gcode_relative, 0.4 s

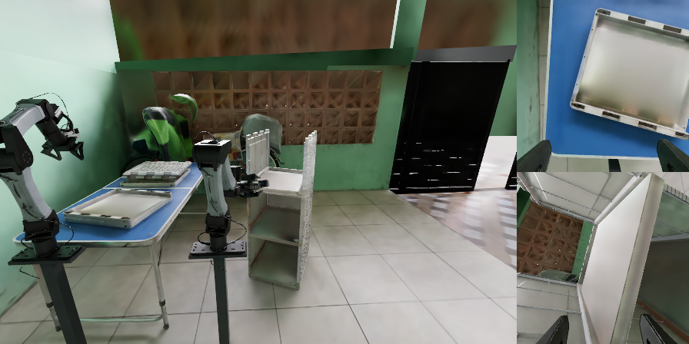R 316 -482 143, 67 -72 -16, -37 -14 -92, 62. L 271 355 302, 45 -2 -89, -1 -100 1, 92. Camera -748 -421 537, 95 -5 -29, -5 -100 0

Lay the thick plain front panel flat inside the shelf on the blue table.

T1 G91 G1 X-5.4 Y-29.9 Z-7.2 A3.1 B-6.1 C-3.7 S62.2
